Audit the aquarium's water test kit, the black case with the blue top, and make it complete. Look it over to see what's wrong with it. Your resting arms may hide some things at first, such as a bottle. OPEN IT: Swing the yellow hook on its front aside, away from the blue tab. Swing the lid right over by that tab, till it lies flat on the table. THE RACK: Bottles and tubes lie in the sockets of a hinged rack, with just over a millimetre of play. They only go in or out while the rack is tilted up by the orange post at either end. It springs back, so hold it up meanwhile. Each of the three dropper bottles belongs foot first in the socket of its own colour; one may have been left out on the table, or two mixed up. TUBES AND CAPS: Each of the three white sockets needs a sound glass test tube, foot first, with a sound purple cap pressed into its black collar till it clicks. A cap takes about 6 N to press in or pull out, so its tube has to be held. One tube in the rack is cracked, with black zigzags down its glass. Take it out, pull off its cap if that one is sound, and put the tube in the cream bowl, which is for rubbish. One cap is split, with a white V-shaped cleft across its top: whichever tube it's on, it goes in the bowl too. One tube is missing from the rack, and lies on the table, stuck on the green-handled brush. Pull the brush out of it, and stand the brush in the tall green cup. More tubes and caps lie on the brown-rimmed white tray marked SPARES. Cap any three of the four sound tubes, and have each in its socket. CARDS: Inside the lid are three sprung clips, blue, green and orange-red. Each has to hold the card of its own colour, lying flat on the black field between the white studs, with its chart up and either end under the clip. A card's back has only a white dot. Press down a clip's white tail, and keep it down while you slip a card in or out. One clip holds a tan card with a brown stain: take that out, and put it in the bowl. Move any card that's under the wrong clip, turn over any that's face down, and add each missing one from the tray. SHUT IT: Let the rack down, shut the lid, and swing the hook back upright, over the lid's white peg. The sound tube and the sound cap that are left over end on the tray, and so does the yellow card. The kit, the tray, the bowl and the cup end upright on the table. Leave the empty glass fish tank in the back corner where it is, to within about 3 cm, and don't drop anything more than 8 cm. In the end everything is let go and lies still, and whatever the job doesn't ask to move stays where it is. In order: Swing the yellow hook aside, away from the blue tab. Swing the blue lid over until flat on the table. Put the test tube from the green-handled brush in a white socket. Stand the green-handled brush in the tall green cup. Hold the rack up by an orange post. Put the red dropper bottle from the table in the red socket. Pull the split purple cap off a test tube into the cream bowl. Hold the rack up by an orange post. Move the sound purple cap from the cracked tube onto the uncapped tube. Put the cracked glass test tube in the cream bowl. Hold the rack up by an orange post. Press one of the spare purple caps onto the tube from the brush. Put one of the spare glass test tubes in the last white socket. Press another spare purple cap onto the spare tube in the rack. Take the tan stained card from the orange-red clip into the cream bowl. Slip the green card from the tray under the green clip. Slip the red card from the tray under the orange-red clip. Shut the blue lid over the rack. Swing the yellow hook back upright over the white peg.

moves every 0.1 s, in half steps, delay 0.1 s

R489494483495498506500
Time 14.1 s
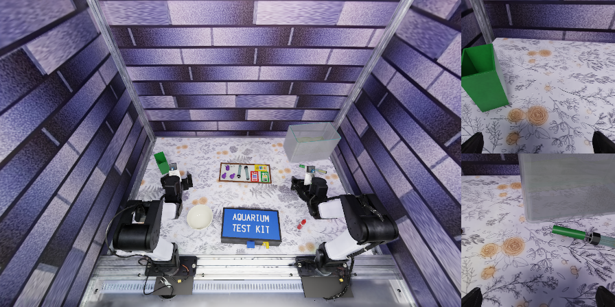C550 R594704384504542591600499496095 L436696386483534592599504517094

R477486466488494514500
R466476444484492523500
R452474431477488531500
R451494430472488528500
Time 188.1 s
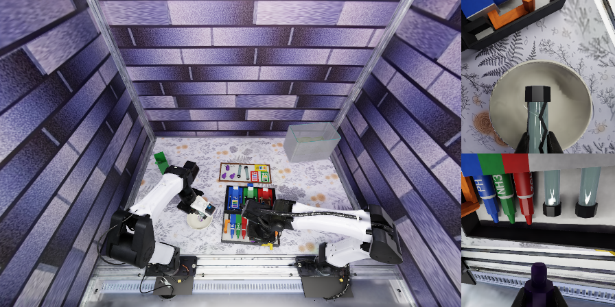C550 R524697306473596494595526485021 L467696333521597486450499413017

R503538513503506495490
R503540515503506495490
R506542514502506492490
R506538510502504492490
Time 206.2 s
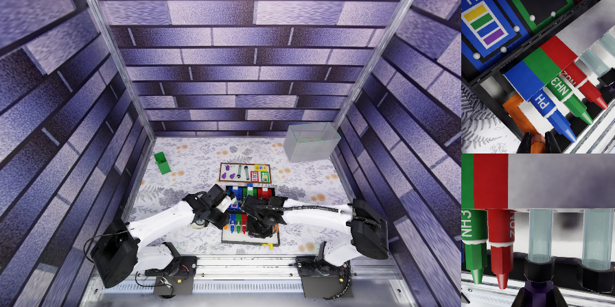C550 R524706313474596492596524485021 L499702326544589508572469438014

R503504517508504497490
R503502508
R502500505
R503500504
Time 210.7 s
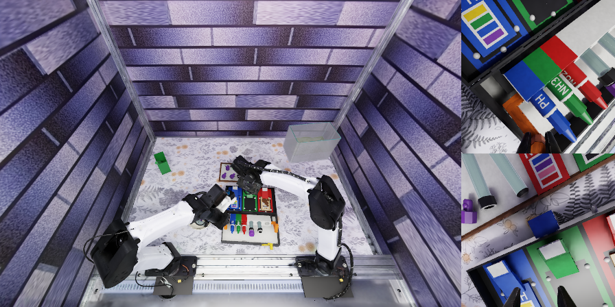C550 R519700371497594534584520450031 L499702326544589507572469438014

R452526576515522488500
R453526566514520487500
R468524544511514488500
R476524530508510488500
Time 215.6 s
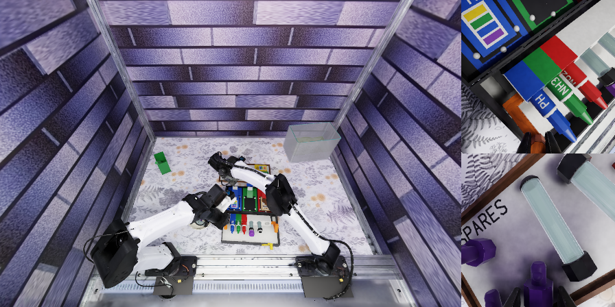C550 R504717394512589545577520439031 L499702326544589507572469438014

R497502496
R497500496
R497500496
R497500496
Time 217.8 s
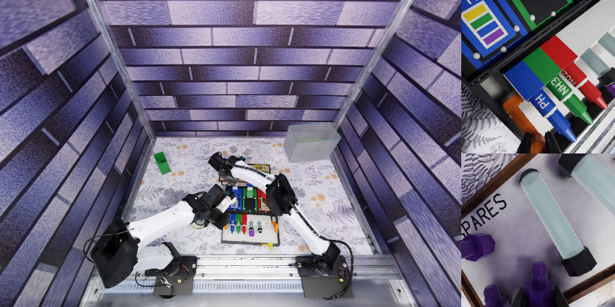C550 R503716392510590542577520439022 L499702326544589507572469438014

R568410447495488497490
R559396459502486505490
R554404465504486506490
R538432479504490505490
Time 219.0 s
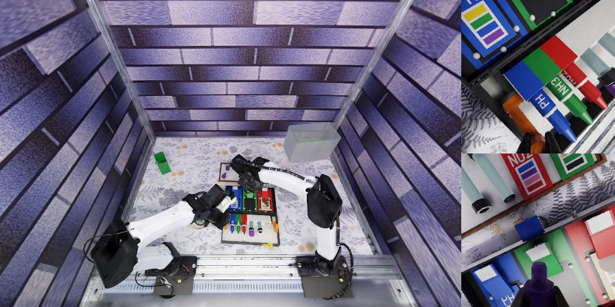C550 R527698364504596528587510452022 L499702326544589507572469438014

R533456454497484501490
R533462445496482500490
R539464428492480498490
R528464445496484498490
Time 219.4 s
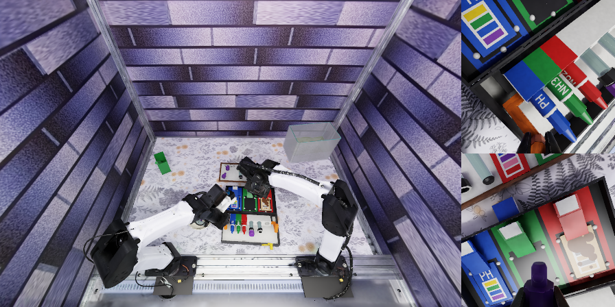C550 R533694355502597523590508457022 L499702326544589507572469438014

R519468440496482498490
R519476431495480497490
R522480417490478497490
R519478436493482496490
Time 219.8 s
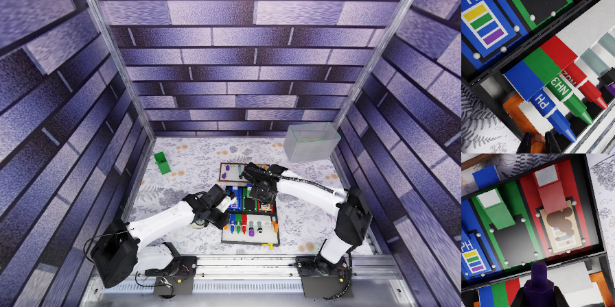C550 R536692343500599517593506465022 L499702326544589507572469438014

R515480436494482499490
R511488429492480498490
R511494413488478496490
R507490434492482498490
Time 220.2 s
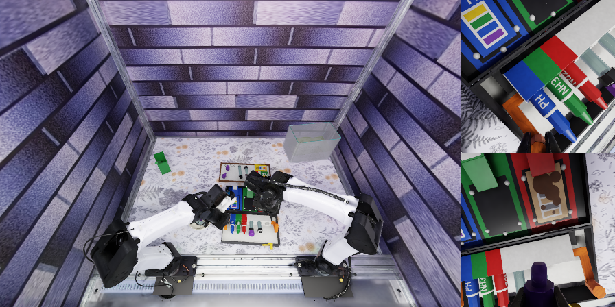C550 R537692332499599511596504474022 L499702326544589507572469438014

R502494436492484498490
R499500432492484498490
R495504419490482497490
R496500437494488499490
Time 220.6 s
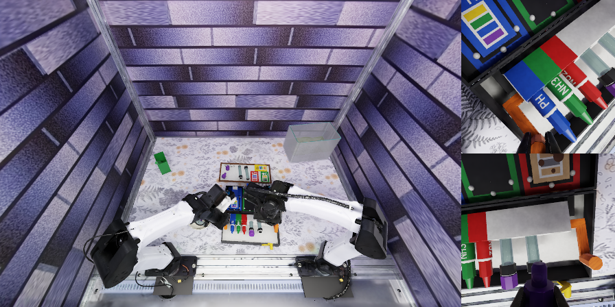C550 R536693319499600504599501485022 L499702326544589507572469438014

R492506446494492499490
R487512455496494500490
R483516455496494500490
R479516462497494501490
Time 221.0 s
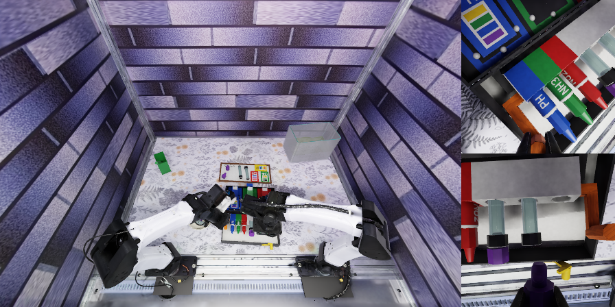C550 R535696310500600498600500491022 L499702326544589507572469438014

R480514474
R486518493
R490520506
R494520515
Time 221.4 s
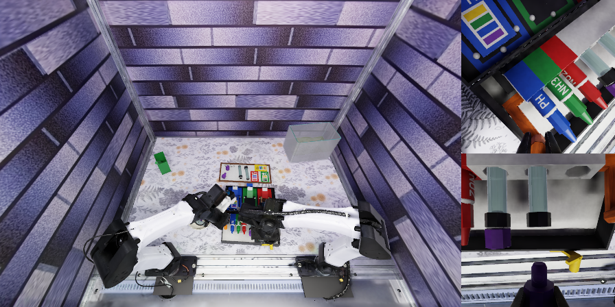C550 R533699306500600496600500493022 L499702326544589507572469438014

R494518517
R495516518
R494516520
R496516521
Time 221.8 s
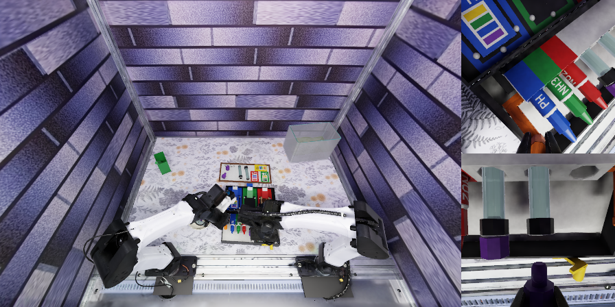C550 R533701306500600496600500493022 L499702326544589507572469438014

R497512519
R497506514
R498502513
R498500513
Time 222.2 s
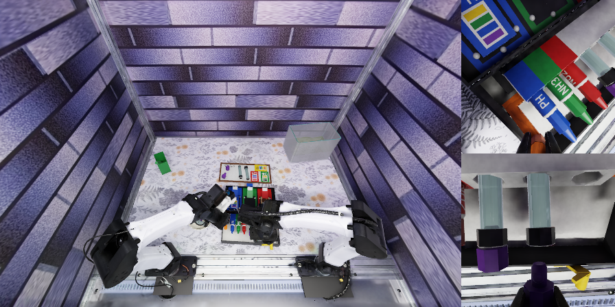C550 R532703307499600496600500492022 L499702326544589507572469438014

R498500513
R499500511
R499500511
R499498511
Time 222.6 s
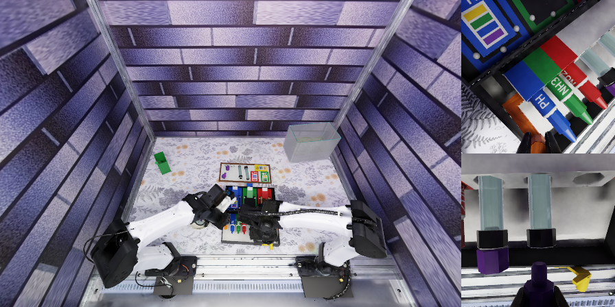C550 R532703307500600496600500492022 L499702326544589507572469438014

R499498511
R498496508
R497496505
R495496504
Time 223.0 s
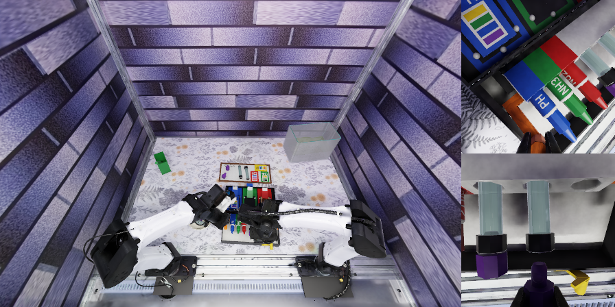C550 R533703308500600497600499492022 L499702326544589507572469438014

R495496502
R496496500
R498498499
hold
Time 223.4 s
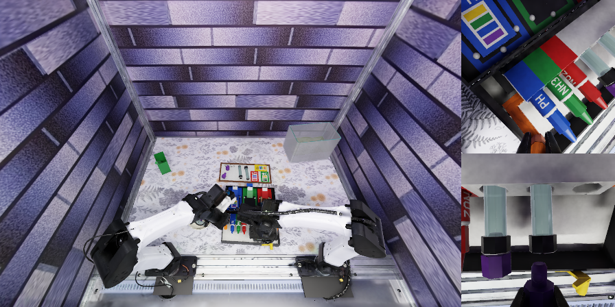C550 R532703309500600498600500492022 L499702326544589507572469438014

hold
R503502499497498501490
R504504502
R505506503496498500490
R508508502494498499490
R507508499494498499490
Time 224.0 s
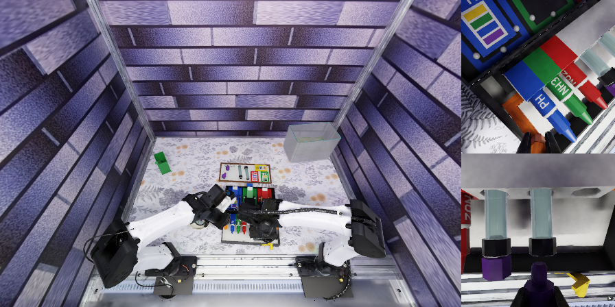C550 R533703310500600498600500493022 L499702326544589507572469438014

R505506494494498499490
R505506491
R505506491
R505506491
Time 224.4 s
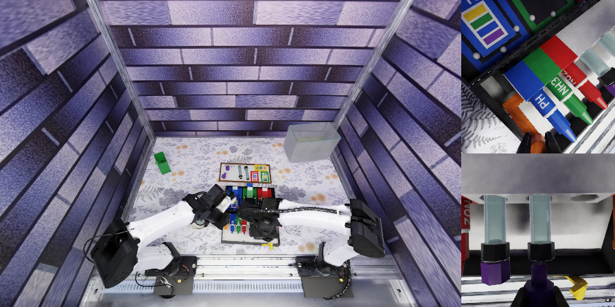C550 R533703310500600498600500493022 L499702326544589507572469438014

R505506491
R505506494
R505506496
R504504497
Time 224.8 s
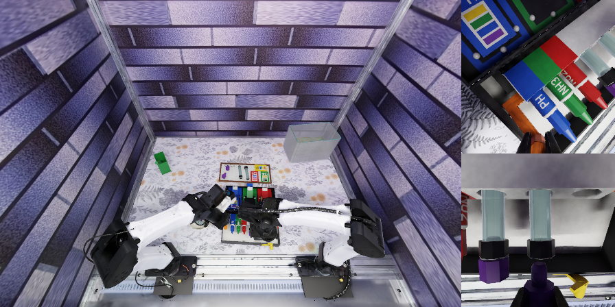C550 R533704309500600496600500494022 L499702326544589507572469438014

hold
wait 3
R500500504
R500502509
R501504512
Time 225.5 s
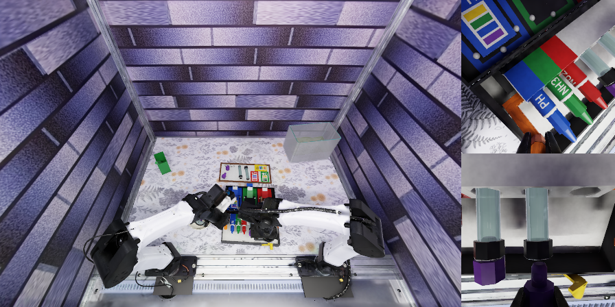C550 R533704310500600495600499493022 L499702326544589507572469438014

R499506511
R498504508
R499502506
R500502504
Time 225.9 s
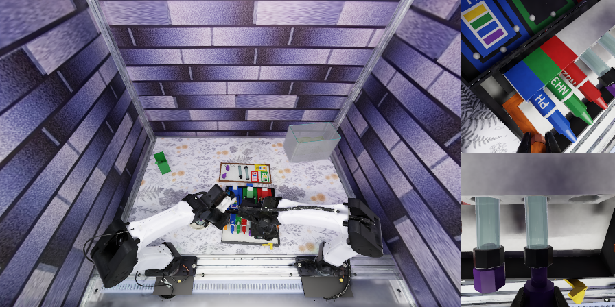C550 R533705311500600495600499493022 L499702326544589507572469438014

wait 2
R500500504
R499502506
R501504507
R499506511
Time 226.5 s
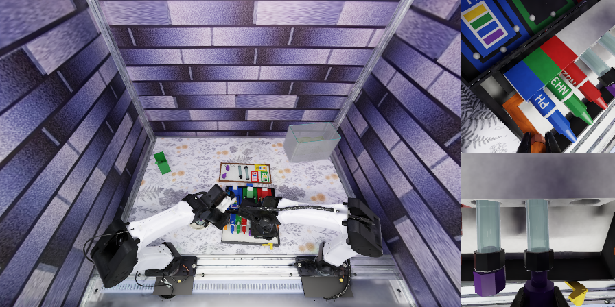C550 R533705311500600495600500494022 L499702326544589507572469438014

R501506512
R502506514
R501506516
R502508519
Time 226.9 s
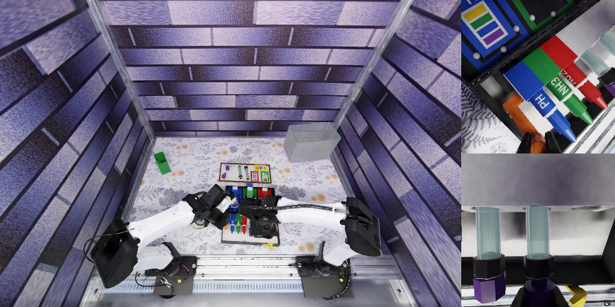C550 R533706312500600494600500494022 L499702326544589507572469438014

R502510523
R502510523505502498490
R502508521508502497490
R502506519508502497490
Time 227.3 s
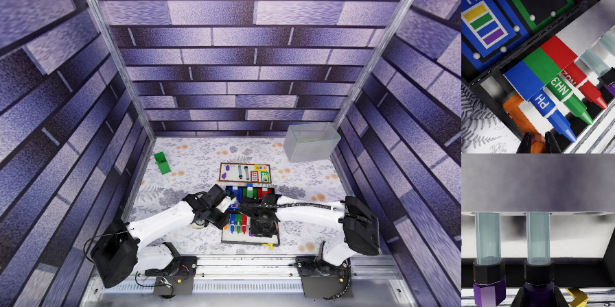C550 R533706313499600492600500493022 L499702326544589507572469438014

R502502514508500497490
R502502514508500497490
R502502514508500497490
R502502514508500497490
R502502514508500497490
R503502513506500496490
R503502508
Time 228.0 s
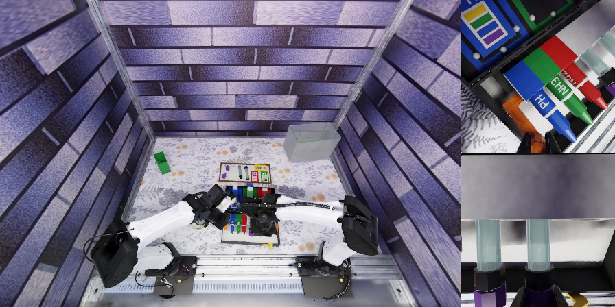C550 R533707314499600493600500494022 L499702326544589507572469438014

R503502508
R503502508
R503502508
R503502508
R504502506
R504502506
R504502506
R504502506
R504502506
R502498505
R501496503
R501496503505500498514
R500496504504502500509
R496496503504502502506
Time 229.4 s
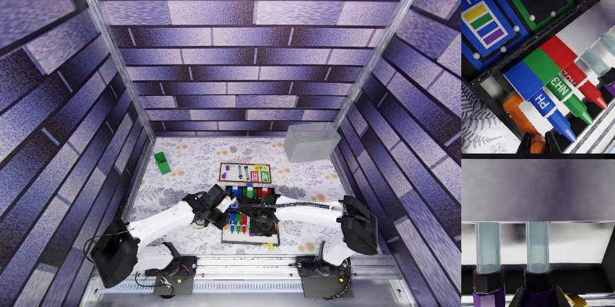C550 R534707316502600498600498494033 L499702326544589508572469438014

R493494487493502505500
R492494480490502506500
R493494478488502505500
R493494478488502505500
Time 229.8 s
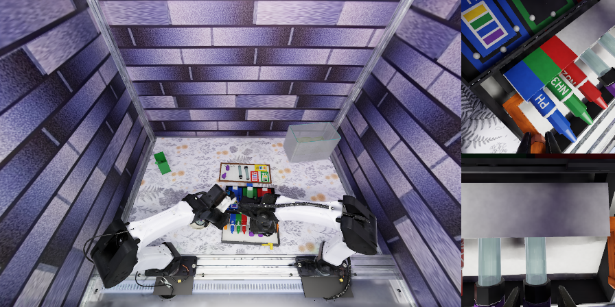C550 R534707317502600500600498494031 L499702326544589508572469438014

R494494481490500506500
R497494485494500504500
R498476490
R501458494
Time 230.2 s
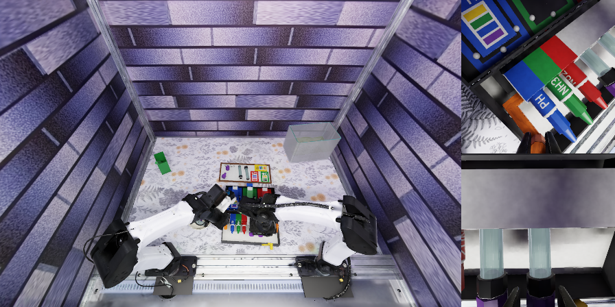C550 R533707315501600496600499493031 L499702326544589508572469438014

R501430507
R501410516504498505500
R509430545507496504500
R519462568511494501500
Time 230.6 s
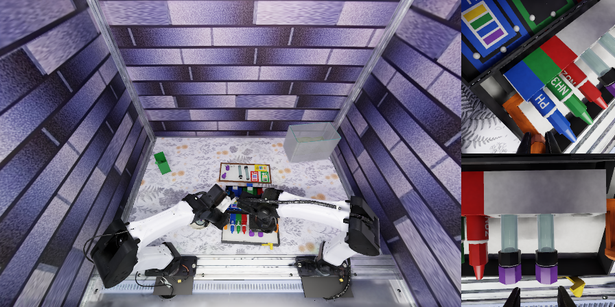C550 R531696317497600497600503492031 L499702326544589508572469438014

R524488584513492500500
R518498565513488497500
R504502572516486499500
R494504587518484500500
